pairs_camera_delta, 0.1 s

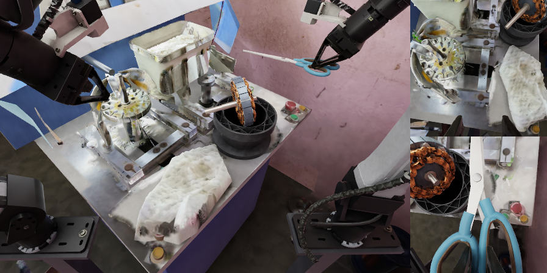R 264 -172 558, -44 46 77, 57 -51 64, 18. L -186 -77 400, 34 18 92, 83 41 -38, 40. Camera 506, 1 -70 -71

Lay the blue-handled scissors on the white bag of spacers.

R: position x=-28 y=-10 z=-45 rotation rx=+7.3 ry=-6.7 rz=-3.4 grip=-13 | L: position x=+14 y=+9 z=+2 rotation rx=+1.3 ry=+4.9 rz=+3.0 grip=-1
